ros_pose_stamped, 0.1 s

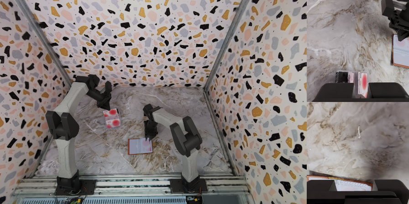R 258 -81 27, -4 25 -97, 6 -96 -26, 20. L 415 175 147, 0 -62 -79, -94 -26 20, 0. Camera -123 -90 870, 64 -3 -77, -2 -100 2
right_pose: {position: {x: 0.2578, y: -0.0811, z: 0.0269}, orientation: {x: -0.991, y: -0.033, z: 0.017, w: 0.129}}
right_gripper: {position: 0.0202}
left_pose: {position: {x: 0.4151, y: 0.1753, z: 0.1471}, orientation: {x: 0.771, y: -0.546, z: 0.191, w: 0.266}}
left_gripper: {position: 0.0000}

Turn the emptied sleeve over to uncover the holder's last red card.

right_pose: {position: {x: 0.2567, y: -0.0831, z: 0.0222}, orientation: {x: -0.990, y: -0.046, z: 0.015, w: 0.129}}
right_gripper: {position: 0.0217}
left_pose: {position: {x: 0.4050, y: 0.1784, z: 0.1274}, orientation: {x: 0.774, y: -0.543, z: 0.157, w: 0.285}}
